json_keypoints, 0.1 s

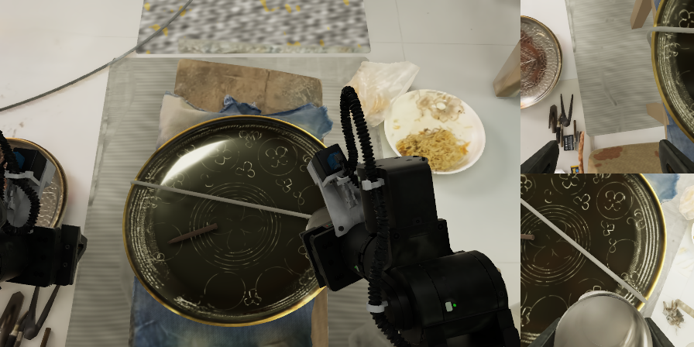R 285 -128 387, 52 24 -82, 42 -91 0, 63. L 279 234 375, 46 -6 -88, -15 -99 -1, 80. Camera 78 -36 942, 46 0 -89, -1 -100 0
{"right": {"points": [223.0, -156.0, 485.8, 267.3, -89.9, 386.8, 302.6, -165.3, 387.2]}, "left": {"points": [223.3, 241.5, 481.2, 271.5, 184.4, 374.8, 286.4, 283.6, 375.6]}}

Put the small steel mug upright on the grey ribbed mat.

{"right": {"points": [214.5, -182.1, 480.6, 266.4, -134.4, 381.2, 284.5, -172.7, 381.3]}, "left": {"points": [230.7, 231.9, 477.0, 271.2, 170.6, 371.4, 297.2, 259.5, 370.4]}}
